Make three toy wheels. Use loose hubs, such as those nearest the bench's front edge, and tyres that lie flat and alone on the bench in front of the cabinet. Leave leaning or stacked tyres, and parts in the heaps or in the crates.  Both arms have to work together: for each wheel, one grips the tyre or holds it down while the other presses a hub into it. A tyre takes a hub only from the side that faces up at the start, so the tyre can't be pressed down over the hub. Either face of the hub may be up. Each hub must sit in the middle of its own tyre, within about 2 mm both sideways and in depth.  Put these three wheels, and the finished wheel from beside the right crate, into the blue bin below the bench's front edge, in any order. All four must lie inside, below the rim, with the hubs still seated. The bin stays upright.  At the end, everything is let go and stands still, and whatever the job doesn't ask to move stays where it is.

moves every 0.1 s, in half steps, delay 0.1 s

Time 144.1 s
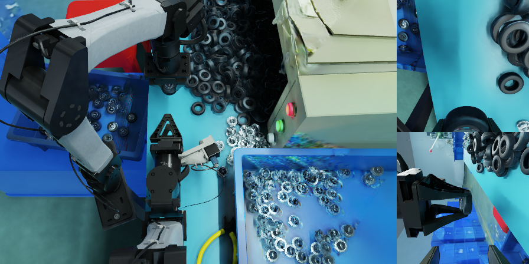C567 R482659326497507600503600493047 L481663348496600497600504503037

R498496528506500505500 L501476509504502492490
R497498527506500505500 L500476507504502492490
R497498527508500504500 L501476509506502491490
R498496521505500504500 L503478508506502491490
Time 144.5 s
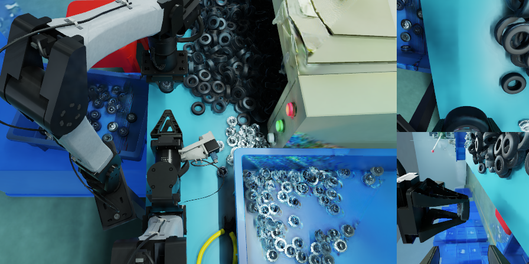C567 R482660329497505600502600495047 L480662349496600496600504503037

R497494517 L506480505504502492490
R498490514 L508480504504502492490
R498492511 L508482504504500492490
R498494511 L507482503504500492490
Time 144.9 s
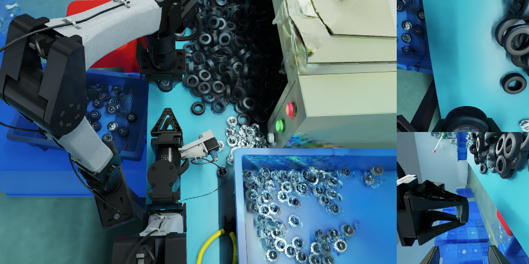C567 R482660329497504600502600496047 L479662349496600497600504502037

R498494511 L507482503504500492490
R499498508 L508484501504500492490
R499502506 L506490501503502493490
R500504503 L504496499
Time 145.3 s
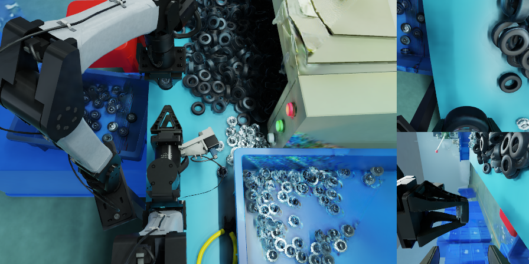C567 R482659331497503600500600497047 L480660349499600499600501502037

hold
hold
hold
hold
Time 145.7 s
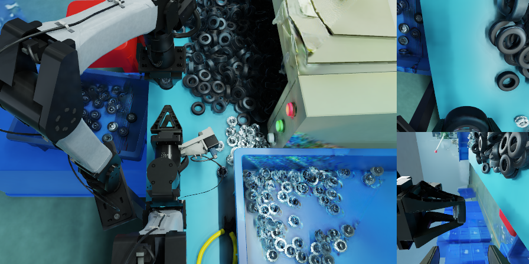C567 R482659332497504600500600496047 L480660349500600499600500502037

R497500527
R494498553
R493496566
R494494561
R495494552
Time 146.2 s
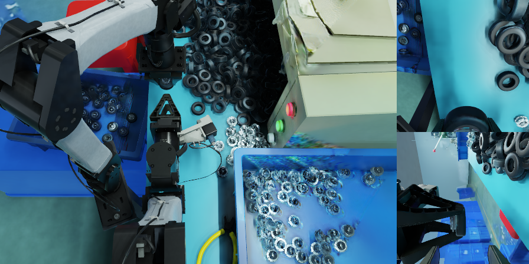C567 R481659342496504600500600496047 L480660349500600499600500502037

R496496540
R498498531
R498500526
R499500523
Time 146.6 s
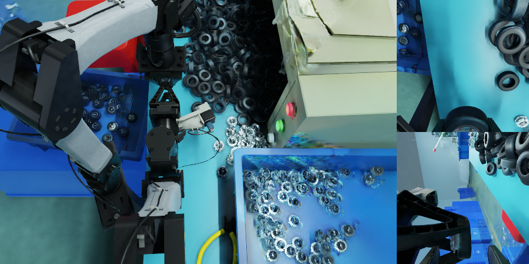C567 R480659347496504600500600496047 L480660349500600499600500502037

R499500520
R500498517
R500500517
R500500517
